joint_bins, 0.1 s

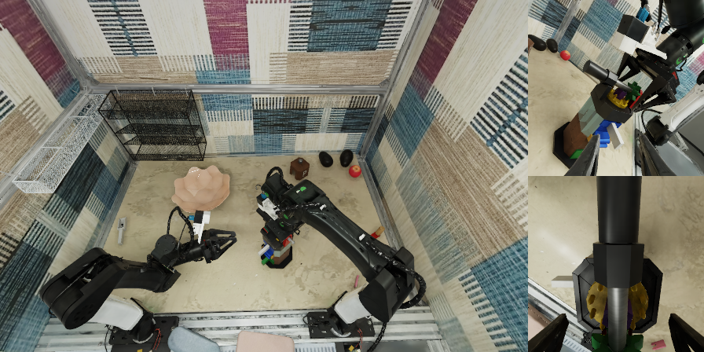R joints 39 83 83 -78 0 -2, 225 -128 191, 14 13 -98, 65 -76 0, 92. L joints -35 85 13 78 39 -41, 213 27 185, 27 -96 9, -78 -16 61, 35. Camera -132 -73 893, 64 -1 -77, -3 -100 -1

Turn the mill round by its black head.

128 128 126 130 128 128 255 128 128 128 128 128 128 95
